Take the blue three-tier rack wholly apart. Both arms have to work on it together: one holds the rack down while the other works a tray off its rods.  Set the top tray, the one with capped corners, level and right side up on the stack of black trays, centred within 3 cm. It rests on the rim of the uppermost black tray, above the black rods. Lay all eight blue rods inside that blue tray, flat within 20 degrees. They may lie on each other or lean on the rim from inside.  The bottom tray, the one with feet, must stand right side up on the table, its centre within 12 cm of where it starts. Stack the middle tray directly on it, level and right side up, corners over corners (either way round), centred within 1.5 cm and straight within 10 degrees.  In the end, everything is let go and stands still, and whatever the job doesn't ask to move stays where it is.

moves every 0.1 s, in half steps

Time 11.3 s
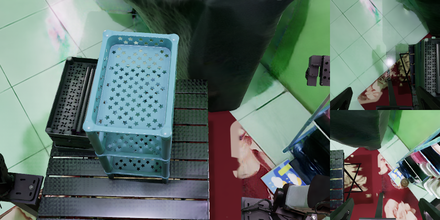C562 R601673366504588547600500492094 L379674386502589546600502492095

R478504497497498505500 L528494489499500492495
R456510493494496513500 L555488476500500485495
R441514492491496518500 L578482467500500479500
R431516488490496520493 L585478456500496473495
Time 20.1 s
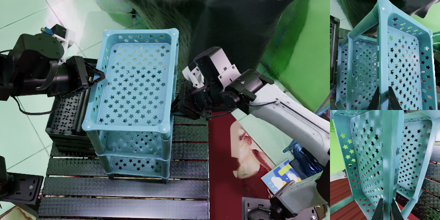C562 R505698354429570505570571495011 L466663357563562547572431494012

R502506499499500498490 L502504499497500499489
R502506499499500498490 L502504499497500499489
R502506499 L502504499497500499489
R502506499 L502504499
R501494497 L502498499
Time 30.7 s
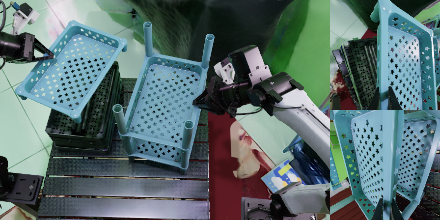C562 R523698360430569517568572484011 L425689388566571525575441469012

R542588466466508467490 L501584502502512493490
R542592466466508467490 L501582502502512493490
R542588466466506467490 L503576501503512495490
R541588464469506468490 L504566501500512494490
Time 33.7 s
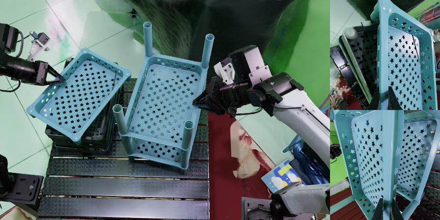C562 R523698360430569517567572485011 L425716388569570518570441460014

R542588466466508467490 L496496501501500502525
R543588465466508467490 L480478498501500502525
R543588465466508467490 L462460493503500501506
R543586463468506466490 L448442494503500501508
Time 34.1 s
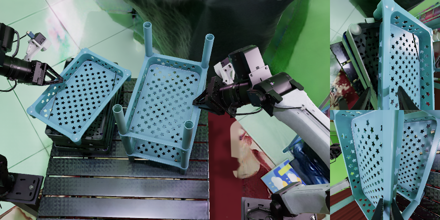C562 R523698360430569517567572485011 L421714388569571517571440462042

R543588463466506467490 L446432488504500501505
R543588463466508467490 L487436466514508498500
R543588463466508467490 L524444444523514495500
R543586463468508466490 L545454437527516493500
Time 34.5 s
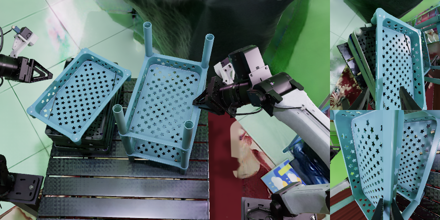C562 R523698360430569517567572485011 L419706383570568521569442456045

R542588466466506467490 L558460437529516493500
R542590466466508467490 L559462449529514491500
R542588466466508467490 L554464460529510491500
R543586463469506468490 L553460462530508490505
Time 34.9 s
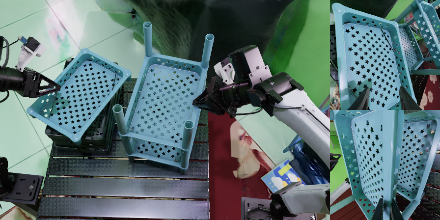C562 R523698360430569517567572485011 L427701373575562522562445443045

R543586463468506466490 L555460461532506490505
R541588464466508467490 L550462467531506492500
R542590466466508467490 L550460472533502492500
R543588465466508467490 L549460476535500491500
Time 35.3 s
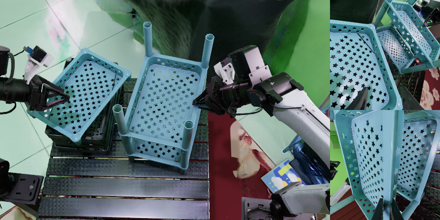C562 R523698360430569517567572485011 L436696364581554522552450431050

R543588463466508467490 L547462477533498492500
R541588464466506467490 L548456478534496489500
R543588465466508467490 L551452482536496488500
R543588465466508467490 L548456485534494489500
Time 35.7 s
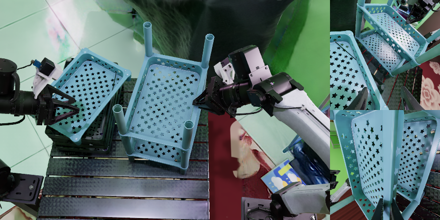C562 R523698360430569517567572485011 L447692352586547521542460419050

R543586463468508466490 L548452485536492487500
R543586463468506466490 L550448484537492484500
R543588465466508467490 L548448487537492484500
R542590466466508467490 L548442487538490481505
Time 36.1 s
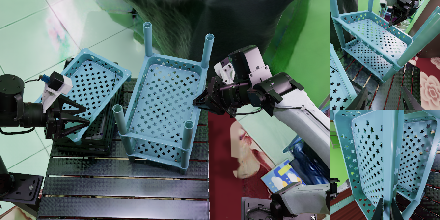C562 R523698360430569517567572485011 L455688343589540520533471410051

R541588464466508467490 L551440488538490480505
R543588465466508467490 L548440487535490478500
R543588463466508467490 L556444497537490478500
R543588463466506467490 L560452504537490478500
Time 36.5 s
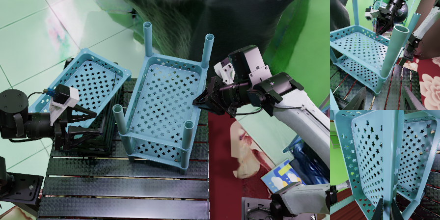C562 R523698360430569517567572485011 L464683336593532520527482405054

R543588463466508467490 L557456509535492478500
R541588464466506467490 L550458518529492478500
R543586463466506467490 L541458525525492479500
R543588463466508467490 L536454526522492478500
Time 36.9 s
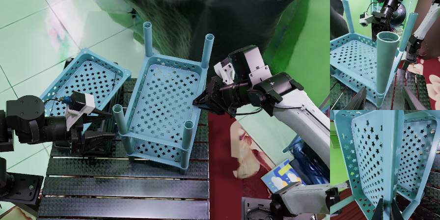C562 R523698360430569517567572485011 L472684336594528521525491403054

R543586463468508466490 L530460522519494479500
R543586463468506466490 L524464522517494482500
R542588466466508467490 L521466519515494482500
R542590466466508467490 L520468517514494485500
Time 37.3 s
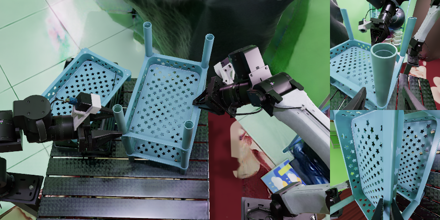C562 R523698360430569517567572485011 L476683337595524522523496403054

R543588465466508467490 L518472517512494486500
R543586463466508467490 L518474517510494486500
R543588463466506467490 L511472515508494487500
R543588463466508467490 L507472515508494487500
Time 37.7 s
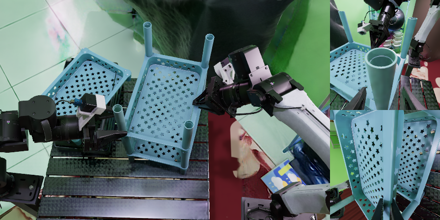C562 R523698360430569517567572485011 L479683338595522522522498403054

R543588463466508467490 L502470514506492487500
R543586463468508466490 L500472515505492488500
R543588465466508467490 L500476515505492490500
R542590466466508467490 L500478515505492490500
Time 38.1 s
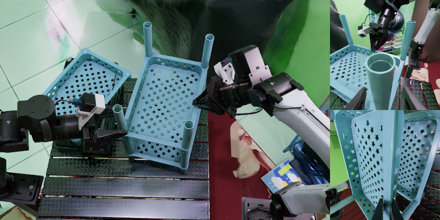C562 R523698360430569517567572485011 L479682338596519522522499402054

R542590466466508467490 L500480513504492492500
R543588463466508467490 L499488511503494495500
R543588465466508467490 L499494509
R543588463466508467490 L499496504
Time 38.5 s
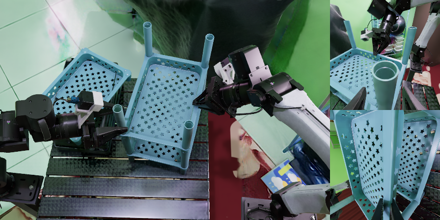C562 R523698360430569517567572485011 L479680339596516524524500403054

R541588464466506467490
R543588463466508467490
R542588466466508467490
R543588463466508467490
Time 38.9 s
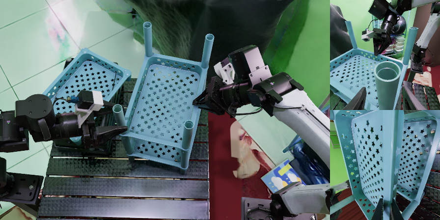C562 R523698360430569517567572485011 L479680339596516525525500403054

R543588463466508467490 L502502499500500500460
R543588463466508467490 L506502500500500500460
R542588466466508467490 L506502500500500500465
R541590464466506467490 L504502501500500500481
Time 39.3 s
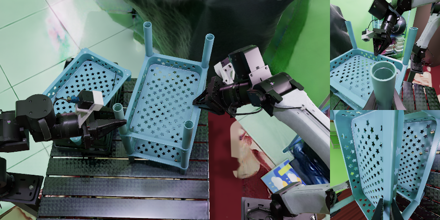C562 R523698360430569517567572485011 L479680339596516525525500403020

R541588464466506467490 L504502499500500500481
R543586463466506467490 L504502499500500500482
R543586463466506467490 L504472499501500491490
R543586463466506467490 L504442499505500482490
R543586463469506468490 L499408498507500470490
R543586463467506469490 L497374499510500459490
R541588464466506467490 L497376499510500459490
R541590464466506467490 L497376499511500461490
R541588464466506467490 L497378499511500461490
R543586463468506466490 L497378499511500461490
R541586464468506466490 L497378499511500461490
R541586464466506467490 L497378499511500461490
R541588464466506467490 L497380499511500461490
R543586463468506466490 L497384499511500461490
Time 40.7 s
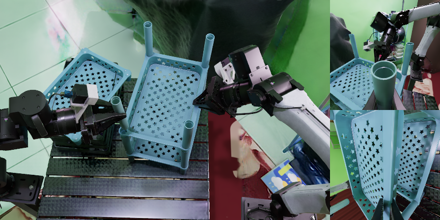C562 R523698360430569517567572484011 L479665339597500525525500403019

R540586462467506469490 L495440497505500477490
R540586462466506467490 L504542499497500509490
R541588464466506467490 L520594502492502528490
R541588464466506467490 L520596502491502530490
